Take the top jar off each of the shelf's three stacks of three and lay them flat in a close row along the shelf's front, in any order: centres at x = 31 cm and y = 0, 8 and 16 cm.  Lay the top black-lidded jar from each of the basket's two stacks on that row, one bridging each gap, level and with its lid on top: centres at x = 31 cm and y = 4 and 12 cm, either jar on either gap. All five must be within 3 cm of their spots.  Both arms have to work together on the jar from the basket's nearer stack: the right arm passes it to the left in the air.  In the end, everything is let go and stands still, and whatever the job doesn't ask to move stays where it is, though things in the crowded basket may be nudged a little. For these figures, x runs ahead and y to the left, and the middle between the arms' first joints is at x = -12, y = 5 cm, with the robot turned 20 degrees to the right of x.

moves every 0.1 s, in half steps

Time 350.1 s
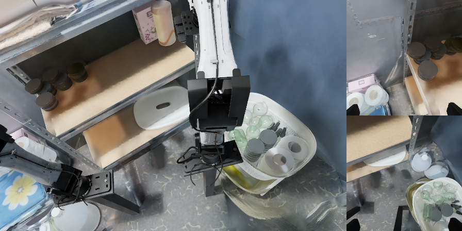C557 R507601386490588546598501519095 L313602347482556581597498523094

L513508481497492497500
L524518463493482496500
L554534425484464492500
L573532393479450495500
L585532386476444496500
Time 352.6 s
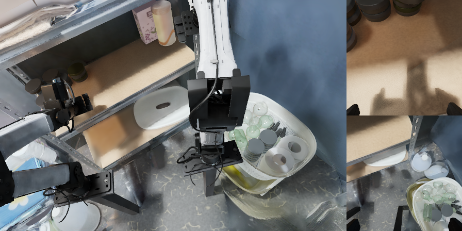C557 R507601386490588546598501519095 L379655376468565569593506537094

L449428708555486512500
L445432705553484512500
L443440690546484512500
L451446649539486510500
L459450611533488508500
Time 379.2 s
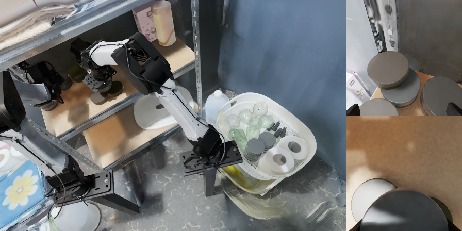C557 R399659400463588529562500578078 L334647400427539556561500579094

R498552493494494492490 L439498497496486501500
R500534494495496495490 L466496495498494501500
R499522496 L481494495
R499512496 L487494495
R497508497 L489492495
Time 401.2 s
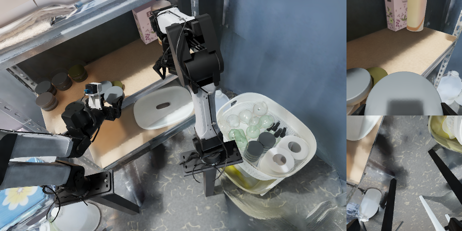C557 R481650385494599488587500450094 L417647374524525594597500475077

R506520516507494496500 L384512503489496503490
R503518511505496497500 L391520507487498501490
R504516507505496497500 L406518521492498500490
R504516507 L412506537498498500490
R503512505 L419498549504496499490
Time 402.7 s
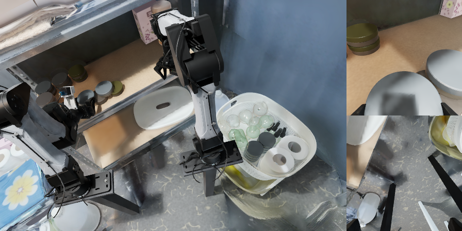C557 R482652387495600492588500452094 L381663386505529596600501494077

L512506495
L512508495
L512508495
L512506495
L512506495497502495490
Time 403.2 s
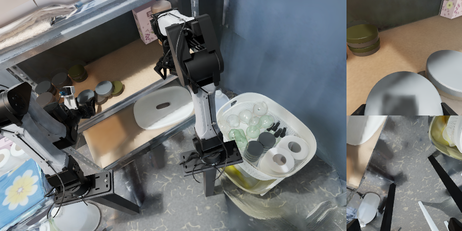C557 R482652387495600492588500452094 L381663386505528596600501495077

L510508494497502495490
L508508494497502495490
L507508496
L505506495
L505506497
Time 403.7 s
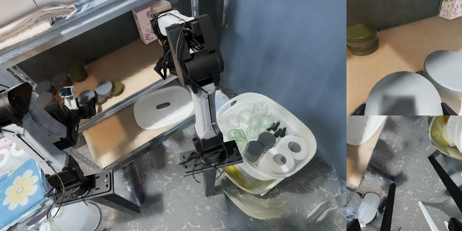C557 R482652387495600492588500452094 L382663386505528596600500495077

L505506497
L505506497
L505506497
L505506497
L505506497
L505506497
L503506497
L502506499
L502506499
L502506499
L502506499
L500506498
L500506498
L500506498
L500506498498500500514
L500506498498500500511
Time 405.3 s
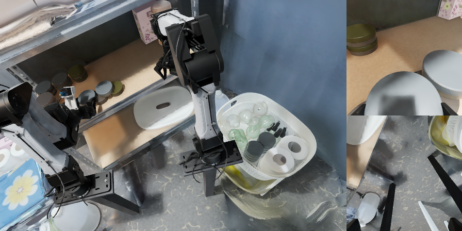C557 R482652387495600492588500452094 L383664385507530595600499493082

L500506498498500500509
L492488506
L492490506
L492490506
L494490507
L494490507
L493480504
L493470502
L495448497
L494426492503498503500
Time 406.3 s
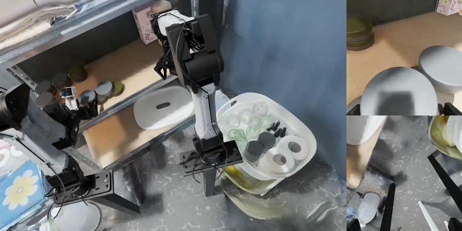C557 R482652387495600492588500452094 L383661385507531595600498493087

L496420483501496504508
L501438471491496502508
L501462463482496499505
L500478459477494500500
L499480456475492502500
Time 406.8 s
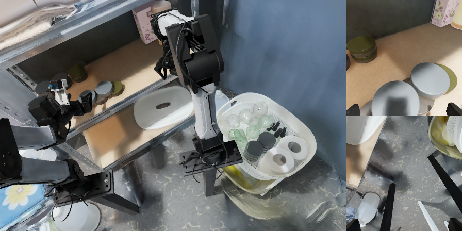C557 R482652387495600492588500452094 L385648379507533594600497493094

L499476456474490504500
L496474458476490504500
L498478460478492505500
L497492470482494506500
L496498483488496505500
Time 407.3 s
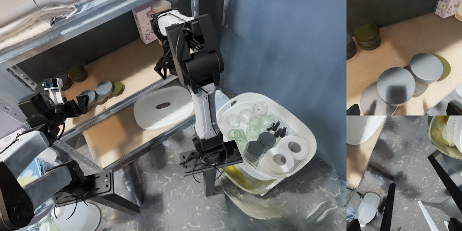C557 R482652387495600492588500452094 L385644373503543590600496498094

L495494495494498507500
L491482502502500509500
L492470508508500510500
L491466510510500511500
L491468510510500509500
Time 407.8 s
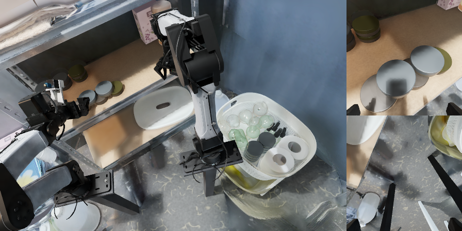C557 R482652387495600492588500452094 L385646371503549587600496499094

L494476507509500506500
L497486503505500503500
L498492501
L498494501
L498496501
